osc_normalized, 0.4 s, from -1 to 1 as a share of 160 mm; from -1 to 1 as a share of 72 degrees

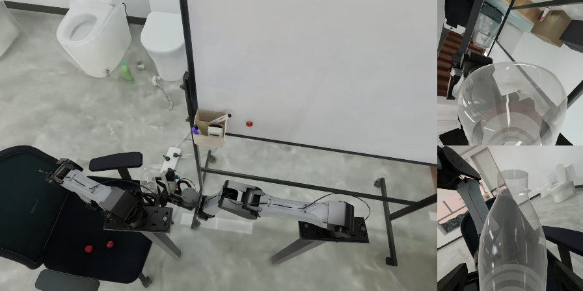R 159 334 810, 29 95 11, 86 -21 -46, 92. L 124 331 739, 23 -97 -4, 85 22 -48, 59. Camera -195 46 1799, 49 2 -87, 5 -100 0

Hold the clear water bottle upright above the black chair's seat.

[0.000, 0.000, 0.000, 0.000, 0.000, 0.000, -1.00, -0.003, -0.017, 0.006, 0.022, -0.011, -0.022, -0.15]
